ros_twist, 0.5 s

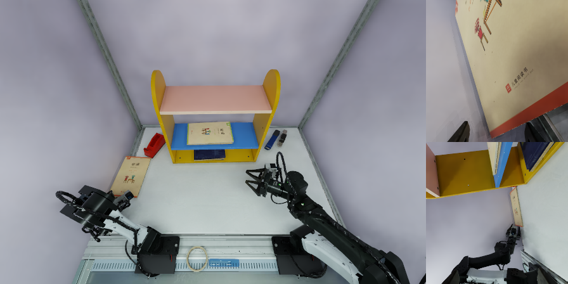R 227 -96 226, 49 85 -18, -16 -11 -98, 69. L 227 584 19, 82 32 -48, -39 -31 -87, 49. Camera -126 65 894, 64 -1 -77, 0 -100 1

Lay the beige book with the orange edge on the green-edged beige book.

right_twist: {linear: {x: 0.000, y: 0.000, z: 0.000}, angular: {x: 0.00, y: 0.00, z: 0.00}}
right_gripper: {position: 0.071}
left_twist: {linear: {x: 0.022, y: 0.000, z: -0.003}, angular: {x: 0.00, y: 0.00, z: 0.00}}
left_gripper: {position: 0.049}
